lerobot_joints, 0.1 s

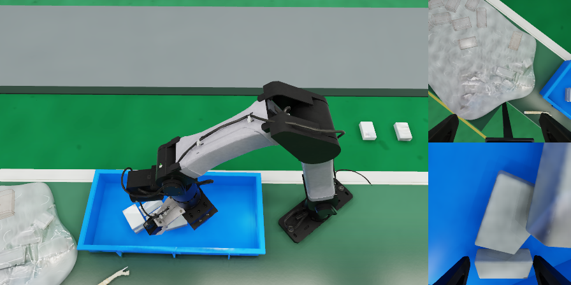R joints 56 107 70 -59 5 -34, 177 -68 21, 0 -14 -99, 100 0 0, 73. L joints 12 77 98 -85 6 10, 275 354 295, 44 0 -90, 1 -100 0, 92. Camera -88 72 800, 42 -32 -85, -60 -80 0
{"right_j1.pos": 55.9, "right_j2.pos": 107.1, "right_j3.pos": 69.8, "right_j4.pos": -59.0, "right_j5.pos": 5.3, "right_j6.pos": -34.2, "right_grip.pos": 79, "left_j1.pos": 12.3, "left_j2.pos": 77.3, "left_j3.pos": 98.4, "left_j4.pos": -84.7, "left_j5.pos": 5.9, "left_j6.pos": 10.3, "left_grip.pos": 100}

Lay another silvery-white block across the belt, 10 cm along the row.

{"right_j1.pos": 55.8, "right_j2.pos": 107.2, "right_j3.pos": 70.1, "right_j4.pos": -59.8, "right_j5.pos": 5.2, "right_j6.pos": -34.3, "right_grip.pos": 80, "left_j1.pos": 12.3, "left_j2.pos": 77.3, "left_j3.pos": 98.4, "left_j4.pos": -84.7, "left_j5.pos": 5.9, "left_j6.pos": 10.3, "left_grip.pos": 100}
